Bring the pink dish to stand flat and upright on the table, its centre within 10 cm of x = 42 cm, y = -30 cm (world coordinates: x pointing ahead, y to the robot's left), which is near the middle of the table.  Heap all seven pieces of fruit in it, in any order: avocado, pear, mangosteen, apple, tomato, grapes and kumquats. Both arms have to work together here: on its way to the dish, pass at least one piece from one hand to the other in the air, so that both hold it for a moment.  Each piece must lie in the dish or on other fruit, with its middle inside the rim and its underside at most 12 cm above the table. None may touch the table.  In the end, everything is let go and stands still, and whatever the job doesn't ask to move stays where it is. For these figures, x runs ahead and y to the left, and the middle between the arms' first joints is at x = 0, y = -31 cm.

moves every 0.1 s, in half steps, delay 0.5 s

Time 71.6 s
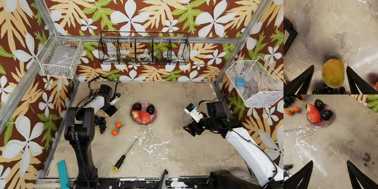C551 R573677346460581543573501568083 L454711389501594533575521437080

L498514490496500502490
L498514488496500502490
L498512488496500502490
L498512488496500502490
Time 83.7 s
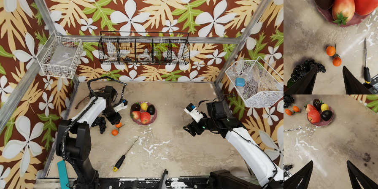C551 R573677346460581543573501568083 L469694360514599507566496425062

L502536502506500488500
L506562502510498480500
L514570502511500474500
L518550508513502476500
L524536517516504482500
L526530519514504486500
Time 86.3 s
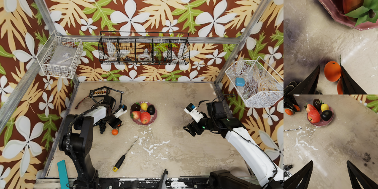C551 R573677346460581543573501568083 L471714364525595516568495427045

L506502496498500498490
L504502496498500498490
L502502496498500500495
L502500496498500500495
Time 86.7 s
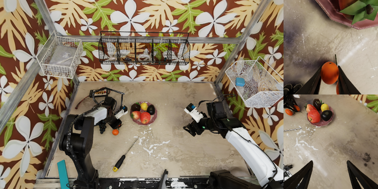C551 R573677346460581543573501568083 L471715362526595515567494426036

L502502496498500500495
L502502496498502500505
hold
hold
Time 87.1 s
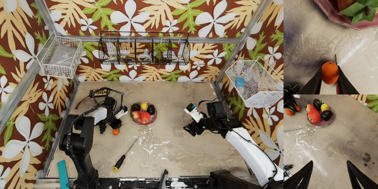C551 R573677346460581543573501568083 L472715362527595515567493426034

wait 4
L498478496
L494456494
L496420500500492502500
L496384514506484504500
L515374546516474506500
L528384563520466508500
L534414569516458510500
L532432571514452512500
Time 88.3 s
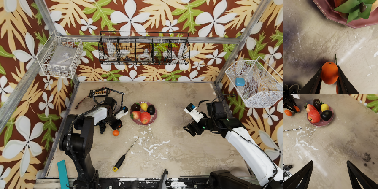C551 R573677346460581543573501568083 L473713359527596509567488427034

L528444577514448512500
L528450581514444512500
L528446581516442510500
L528440585520440510500
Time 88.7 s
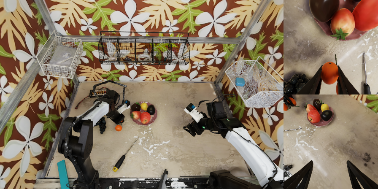C551 R573677346460581543573501568083 L480700365526595516573492432034

L528438585522440507500
L526436585524442507500
L526440585524442507500
L524440583524444505500
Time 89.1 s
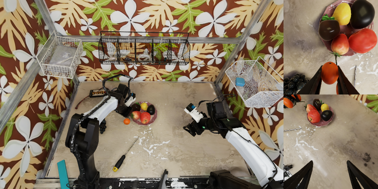C551 R573677346460581543573501568083 L491695375518596523586496449034

L524456581524446505500
L522472580524448503500
L506502564524454505500
L491516548522460503500
